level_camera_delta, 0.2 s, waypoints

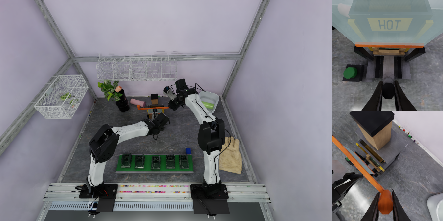R 16 686 604, -45 81 38, 66 1 75, 18. L -86 802 535, -7 72 70, 100 2 8, 20. Camera 884, -1 77 63, 100 2 0

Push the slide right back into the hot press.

R496507510508499503482 L499502507501501501530
